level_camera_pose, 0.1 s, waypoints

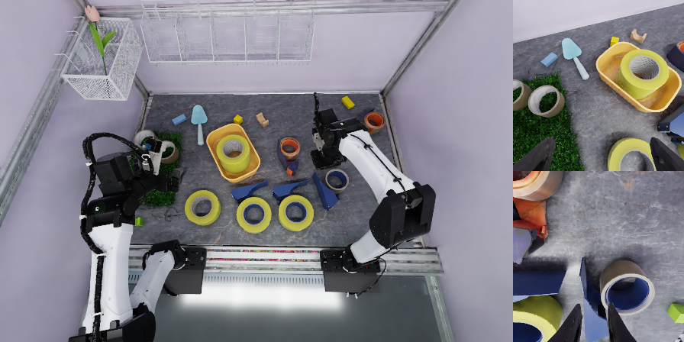R 221 734 317, 6 100 5, 97 -7 25, 24. L -285 618 270, 26 65 71, 94 0 -34, 91. Camera 851, -3 93 38, 100 3 0
R555683329506600505597493525024 L429655318526565571594500466091

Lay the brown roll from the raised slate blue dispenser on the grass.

R551686327505600491594499534023 L429654318525566571594500466092
